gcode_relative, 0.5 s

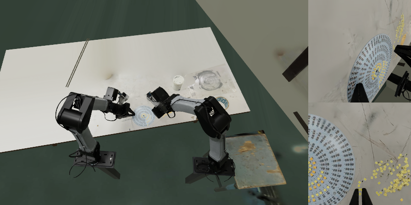R 297 -3 15, 24 26 -93, 73 -68 0, 7. L 269 139 14, 11 -71 -70, 5 -69 72, 0. Camera -182 4 1000, 48 1 -88, 6 -100 2

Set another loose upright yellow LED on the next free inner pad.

T1 G91 G1 X7.0 Y6.3 Z43.4 A4.3 B-4.1 C-1.0 S0.0
T2 G91 G1 X0.0 Y0.0 Z0.0 A0.0 B0.0 C0.0 S0.2
